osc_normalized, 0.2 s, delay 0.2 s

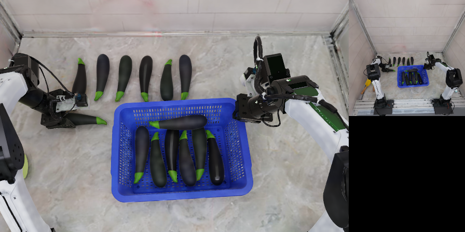R 377 -173 100, 19 37 -91, -4 93 37, 13. L 410 326 28, 5 -40 -91, 100 5 3, 59. Camera 0 7 883, 43 0 -90, -1 -100 0

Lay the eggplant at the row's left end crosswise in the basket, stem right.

[0.000, 0.000, 0.000, 0.000, 0.000, 0.000, 0.85, -0.004, -0.002, -0.003, 0.001, -0.003, -0.002, 0.13]
